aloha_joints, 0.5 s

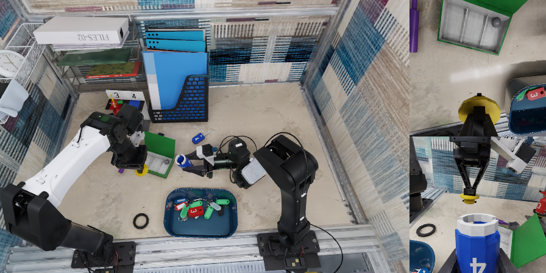R joints 33 110 33 78 -57 -6, 253 24 137, 0 100 0, 99 0 12, 40. L joints -25 84 77 -77 6 -18, 235 177 165, 3 -14 -99, -13 -98 14, 12. Camera -148 -19 889, 56 -3 -83, -6 -100 0
[-0.437, 1.458, 1.337, -1.345, 0.101, -0.314, 0.13, 0.568, 1.919, 0.582, 1.361, -0.993, -0.108, 0.43]

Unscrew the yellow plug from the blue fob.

[-0.608, 1.615, 1.020, -0.953, -0.019, -0.266, 0.00, 0.568, 1.919, 0.582, 1.361, -0.993, -0.108, 0.00]
